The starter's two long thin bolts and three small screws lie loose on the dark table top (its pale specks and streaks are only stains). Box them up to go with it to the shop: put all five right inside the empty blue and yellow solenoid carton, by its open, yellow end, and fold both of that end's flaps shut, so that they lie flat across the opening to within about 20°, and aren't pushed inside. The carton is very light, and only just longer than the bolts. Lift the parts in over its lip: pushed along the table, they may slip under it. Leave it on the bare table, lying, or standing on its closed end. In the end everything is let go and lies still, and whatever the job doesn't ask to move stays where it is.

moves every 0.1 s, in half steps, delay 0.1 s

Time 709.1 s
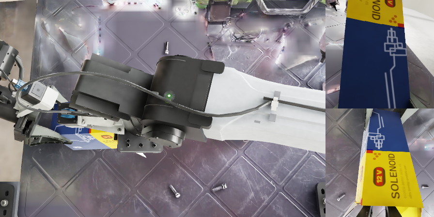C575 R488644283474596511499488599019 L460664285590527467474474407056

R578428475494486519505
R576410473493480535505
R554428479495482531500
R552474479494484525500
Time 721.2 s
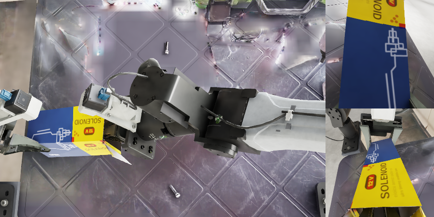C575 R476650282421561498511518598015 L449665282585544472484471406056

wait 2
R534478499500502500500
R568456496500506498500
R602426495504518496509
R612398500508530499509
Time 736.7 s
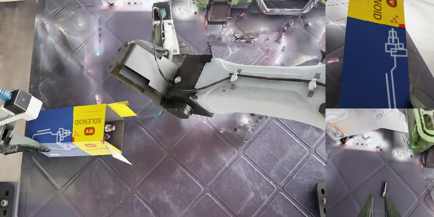C575 R502664328495568573600499508018 L449665282585544472484471406056

R508500503
R506502499
R504504500
R502504498
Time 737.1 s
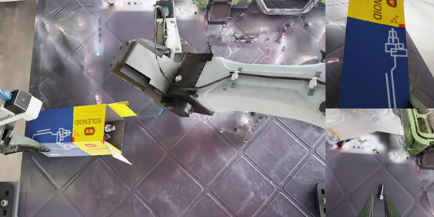C575 R503663329496567574600498507018 L449665282585544472484471406056

R502504498
R502504498
R502504498
R502504498
R502504498
R502504498
R502504498
R502504498
R502504498
R502504498
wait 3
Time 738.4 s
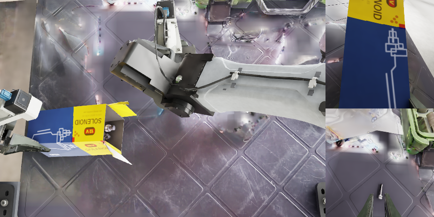C575 R503664329496567574600498507018 L449665282585544472484471406056

hold
R502520502500506500500
R504540504500512500500
R505548506500514500500
R501540508502514502500
R495520510505510506500
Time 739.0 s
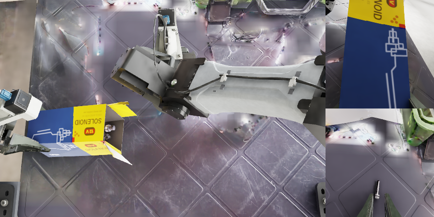C575 R505673328502569572600494503018 L449665282585544472484471406056

R489508511507508507500
R491506509505506506500
R491506507502504504500
R490506505
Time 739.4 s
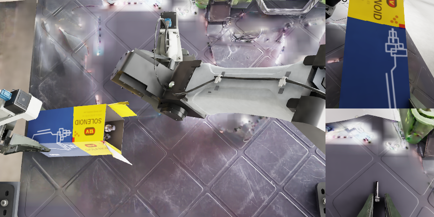C575 R505673329503567574600496500018 L449665282585544472484471406056

R490506503
R490506503
R490506503
R492506501
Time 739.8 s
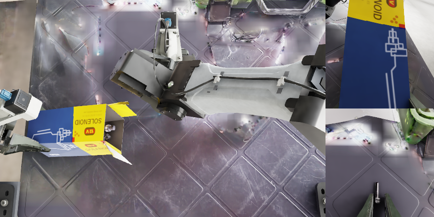C575 R505673329503566575600496499018 L449665282585544472484471406056

R494506499
R494506499498498502482
R496506498498498502482
R500506496496498500495
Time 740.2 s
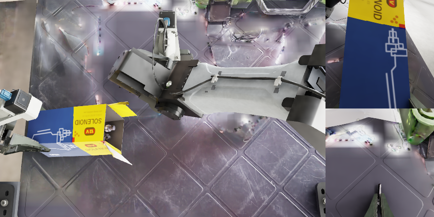C575 R504673330502566575600498499006 L449665282585544472484471406056

R502506496496498498495
R500506496498498498495
R500488496
R502470496
R500454498
R496436500
R494436501501498506495
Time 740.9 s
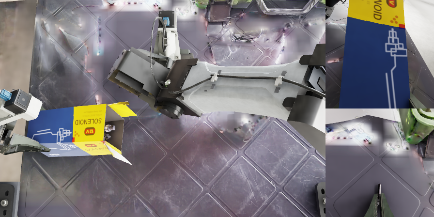C575 R505673329505568573600493499006 L449665282585544472484471406056

R490438503505500510495
R488440505505500512495
R487440507507500513495
R487440507507500513495
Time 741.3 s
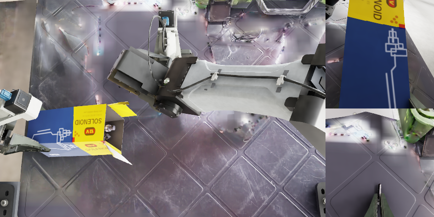C575 R506673329506569572600492499006 L449665282585544472484471406056

R487440507507500513495
R489442507507500511495
R493452507507500509495
R497472506504500504495
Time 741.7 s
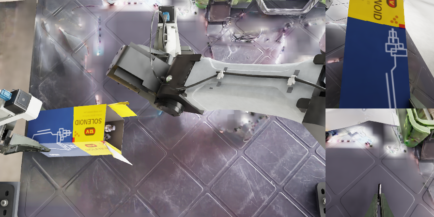C575 R504667329502568573600497500006 L449665282585544472484471406056

R500490504
hold
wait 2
R498486482502486500495
R494472460500470502495
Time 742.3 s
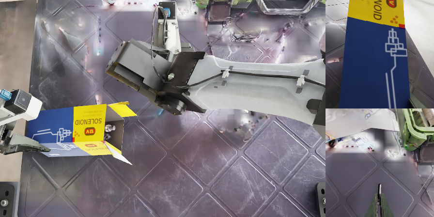C575 R503665329500567574600499501006 L449665282585544472484471406056

R497464440498458502495
R493466426496448498495
R489478417493444495495
R490488415493442493495
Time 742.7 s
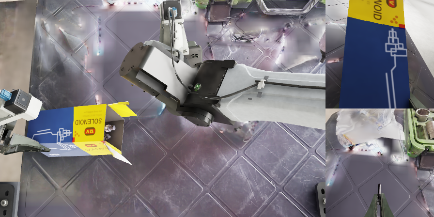C575 R503655323482564575598505520006 L449665282585544472484471406056

R488490415491440493495
R488490415492440495495
R486488413494440497495
R486488411494438497495
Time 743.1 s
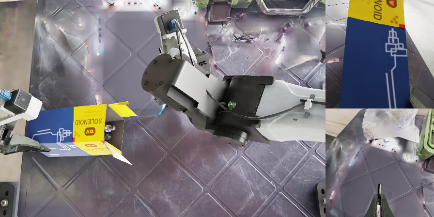C575 R502647313462564567589507544006 L449665282585544472484471406056

R486490409493438495495
R484488409494438497495
R483488403494438497495
R483488399494436497495
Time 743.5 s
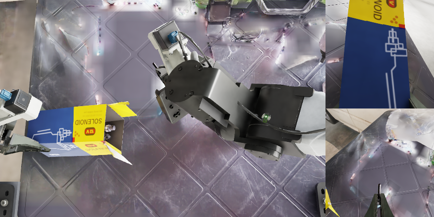C575 R501640303445563555575508566006 L449665282585544472484471406056

R483492397494436497495
R483496399494436497495
R482508405492436497495
R482518411492436497495
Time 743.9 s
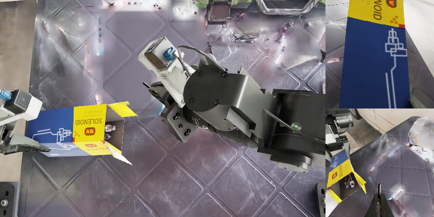C575 R498633293431561538554509583006 L449665282585544472484471406056

R477532422492436497495
R474542432494436499495
R461564447494438499495
R454594462493440495495
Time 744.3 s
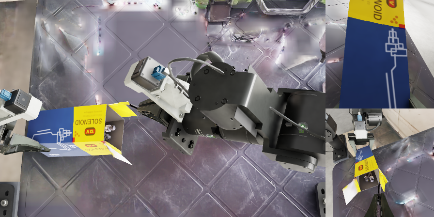C575 R492631286420557519529510595006 L449665282585544472484471406056

R463604467491452489495
R461582469491464493495
R456550474494476499495
R452540480494482501495
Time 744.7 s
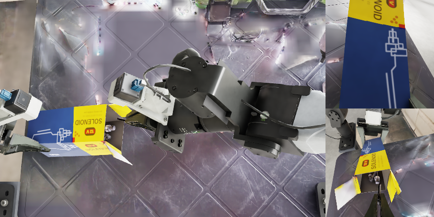C575 R486643285421561505514511598006 L449665282585544472484471406056

R466536483494488499495
R472534482494490497495
R472532480494490497495
R470532479494490499495
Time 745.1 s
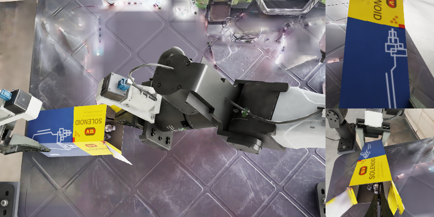C575 R482644286420560505514511598006 L449665282585544472484471406056

R474536476494490497495
R476538476494490497495
R474536478494490497495
R474534478494492497495
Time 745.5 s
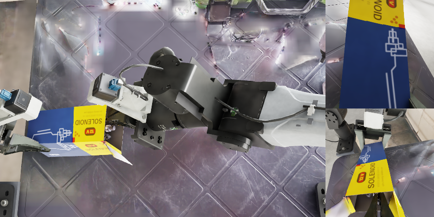C575 R479646286420560504513511599006 L449665282585544472484471406056

R478534476494492497495
R484530475494492497495
R486526477494492499495
R488524479494492499514
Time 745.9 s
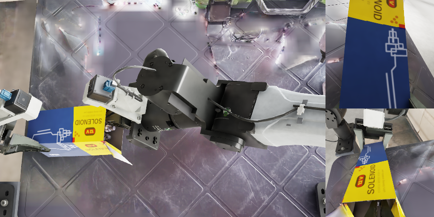C575 R478647286420560503512511599006 L449665282585544472484471406056

R488526479494492499507
R488524479494492499500
R492522483494494497500
R497514484496496498500
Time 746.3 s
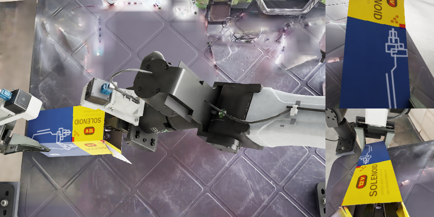C575 R476649285421561501511512599013 L449665282585544472484471406056

R499506490
R500504496
R502506498
R502504498
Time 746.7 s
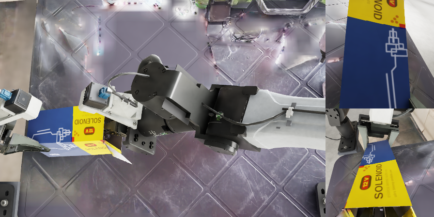C575 R476650284420561500509513599013 L449665282585544472484471406056

R502504500
hold
hold
hold
R502504500
R502504500
R502504500
R502504500
R502504500
hold
hold
R502504500
R502504500
R502502500
R502502500
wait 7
R528490500500500498500
R554476499502498496500
R577458503
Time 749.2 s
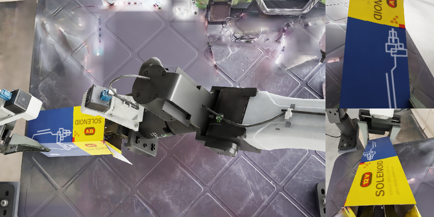C575 R479652282423564499510514599013 L449665282585544472484471406056

R581438509504498504500
R551438514505498510500
R543448532505496510487
R546462548505494508487
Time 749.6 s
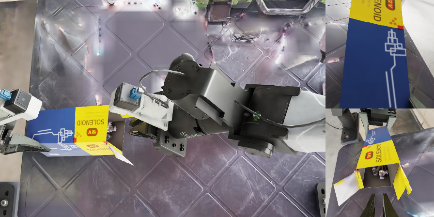C575 R489647283424564500511513599001 L449665282585544472484471406056

R536474571505496506500
R515474577505494510500
R499474552505490510500
R469484535505490510500
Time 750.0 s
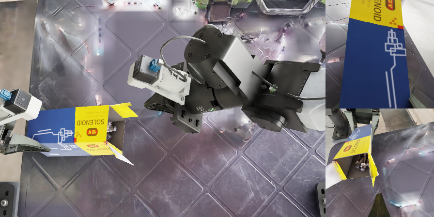C575 R496648295424565501513514598000 L449665282585544472484471406056

R448492523505490508500
R434498520505492508500
R427498513505494508500
R444486507505494510500
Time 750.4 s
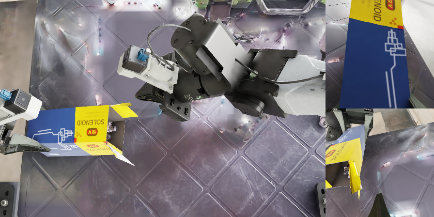C575 R488652298424565499511514598000 L449665282585544472484471406056

R464478507505496508500
R486468495505500508500
R494464478505500508500
R503460468503500508500
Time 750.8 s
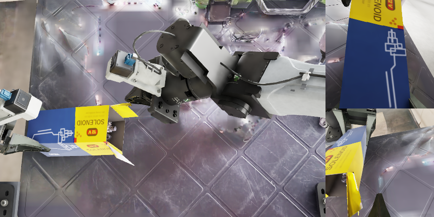C575 R485653296424565499509513599000 L449665282585544472484471406056

R515458463503500508500
R510452481505502510500
R500450482505502510500
R494454482503502508500
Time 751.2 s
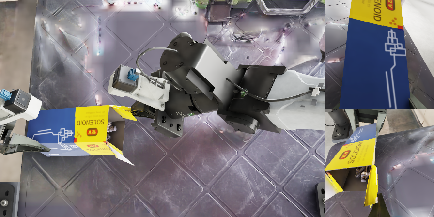C575 R487652290424565498509513599000 L449665282585544472484471406056

R494458478503502508500
R497460484503502508500
R495464488503502508500
R489466493503502506500
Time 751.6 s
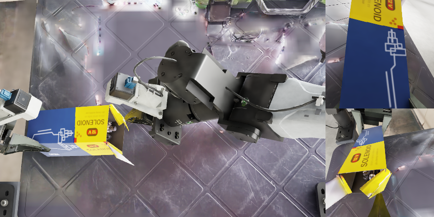C575 R486651287424565498509513599000 L449665282585544472484471406056

R486466495503502508500
R482466496503500508500
R480466500503502508500
R480464502505502508500
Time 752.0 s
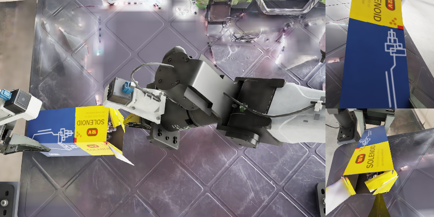C575 R486651285424565498509513599000 L449665282585544472484471406056

R482464506505502508500
R483464510505500508500
R483464510503500510500
R483464510503500510500
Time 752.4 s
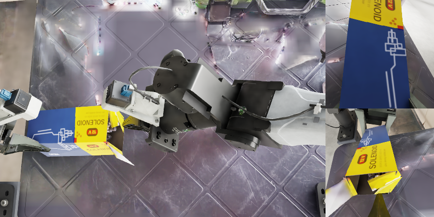C575 R485651284424565499509513599000 L449665282585544472484471406056

R485464509503500508500
R487468507503500508500
R492478505
R498488502
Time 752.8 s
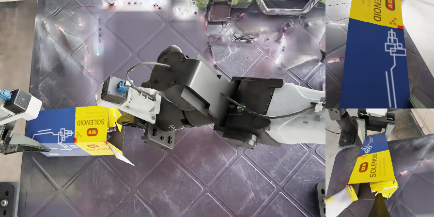C575 R484648285423563499509512599000 L449665282585544472484471406056

R500490502
R500490502
R500490502
R500490502
R500492502
R500492500
R500494498
R500496498
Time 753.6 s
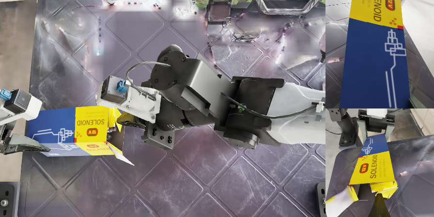C575 R483647285422563500509512599000 L449665282585544472484471406056

hold
hold
hold
R527494492500500504500
R555488485501500506500
